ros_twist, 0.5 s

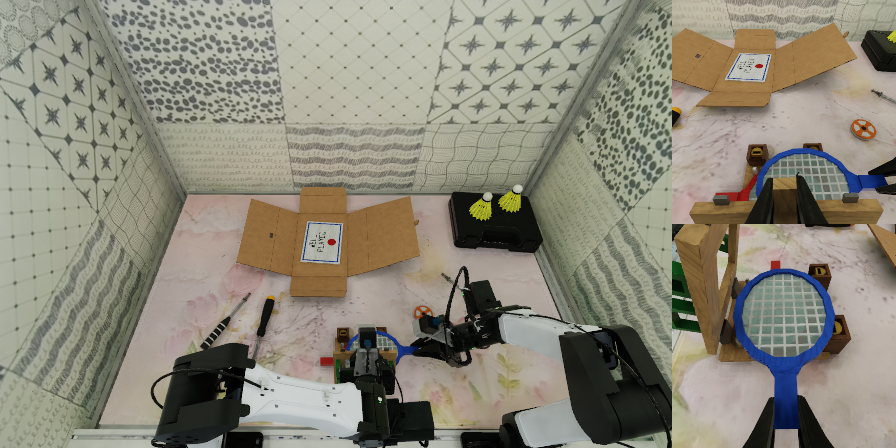R 196 -134 59, -3 82 -58, 100 0 -5, 16. L 166 -6 148, 91 -1 -42, 0 -100 3, 16. Camera -109 49 882, 64 1 -77, 0 -100 0

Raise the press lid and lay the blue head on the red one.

right_twist: {linear: {x: -0.042, y: 0.024, z: -0.016}, angular: {x: -0.05, y: 0.00, z: 0.08}}
right_gripper: {position: 0.000}
left_twist: {linear: {x: 0.000, y: 0.000, z: -0.001}, angular: {x: -0.01, y: 0.01, z: -0.01}}
left_gripper: {position: 0.013}
